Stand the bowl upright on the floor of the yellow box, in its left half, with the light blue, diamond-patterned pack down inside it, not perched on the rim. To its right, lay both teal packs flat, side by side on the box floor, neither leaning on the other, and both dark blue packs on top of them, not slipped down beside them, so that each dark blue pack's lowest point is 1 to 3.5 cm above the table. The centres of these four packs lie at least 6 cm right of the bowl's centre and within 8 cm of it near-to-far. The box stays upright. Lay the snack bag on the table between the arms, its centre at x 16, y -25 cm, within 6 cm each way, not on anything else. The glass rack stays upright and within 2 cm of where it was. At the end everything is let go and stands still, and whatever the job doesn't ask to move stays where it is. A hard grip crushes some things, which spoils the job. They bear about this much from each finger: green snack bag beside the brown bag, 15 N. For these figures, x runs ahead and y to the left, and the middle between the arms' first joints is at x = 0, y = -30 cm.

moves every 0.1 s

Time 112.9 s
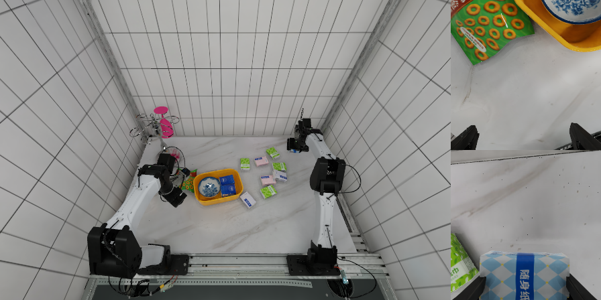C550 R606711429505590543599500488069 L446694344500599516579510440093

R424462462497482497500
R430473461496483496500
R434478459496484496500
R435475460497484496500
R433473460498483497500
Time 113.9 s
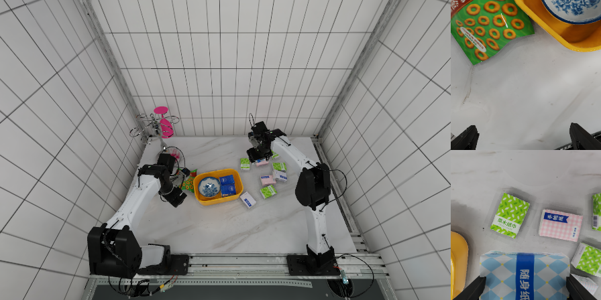C550 R542696398489595530592498538069 L446694344500599516579510440093

R433483461501485499500
R432484462501485500500
R432488464501485501500
R432496464500485500500
R432506463498485499500
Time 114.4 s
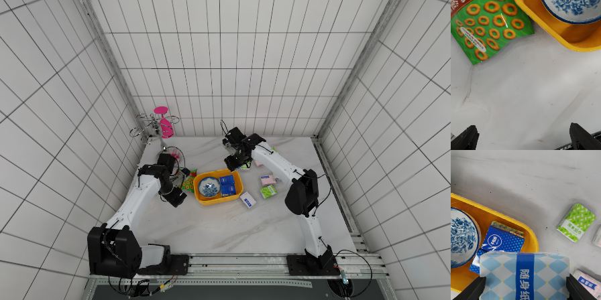C550 R512689383480594529581499559069 L446694344500599516579510440093

R431513462497485498500
R434517462499485500500
R438517464501486502500
R452522472501489502500
R459526483501491503500
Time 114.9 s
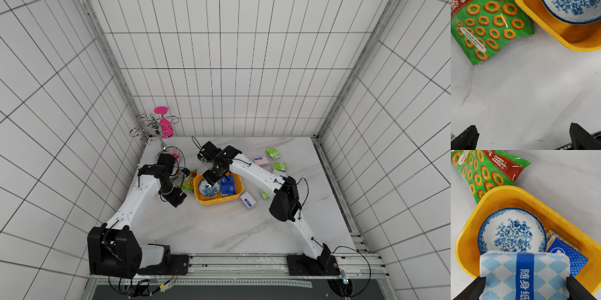C550 R489694368475594524568499573069 L446694344500599516579510440093

R473527495500495501500
R484526501499498500500
R491518503
R492509503
R492503503
